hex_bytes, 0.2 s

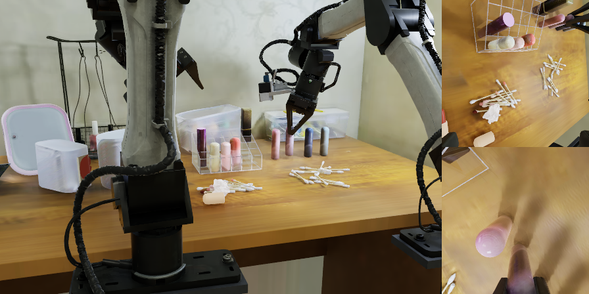R 176 218 1035, -30 95 8, 25 0 97, 19. L -79 115 801, 51 68 52, 76 -65 10, 93. Camera 292, 0 25 97, 100 0 0

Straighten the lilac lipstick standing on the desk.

7F77FF81480A7FD7FCD6580080080080080080000B
